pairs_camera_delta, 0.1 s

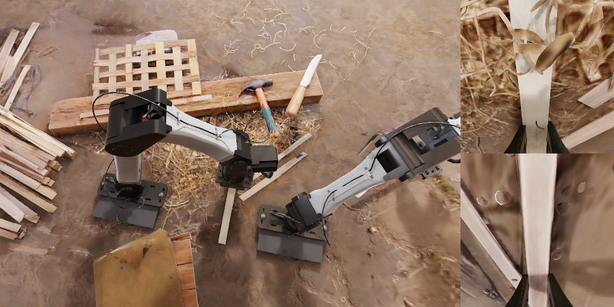R 536 54 907, -9 44 90, 37 85 -38, 21. L 11 93 897, -3 42 91, 98 19 -5, 21. Camera 872, 2 -41 -91

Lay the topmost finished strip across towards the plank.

R: position x=+10 y=-14 z=-20 rotation rx=+0.9 ry=+2.9 rz=-1.3 grip=-21 | L: position x=+0 y=+0 z=+0 grip=-21
